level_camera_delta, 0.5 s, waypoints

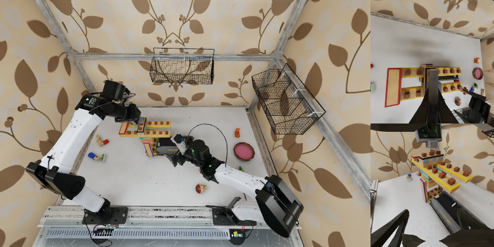R -66 663 381, -79 29 54, 57 1 82, 93. L -237 551 489, 26 82 51, 95 -30 -1, 11. Camera 867, 0 78 63, 100 0 0

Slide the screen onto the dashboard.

R500500500500500500501 L501508500499499500489
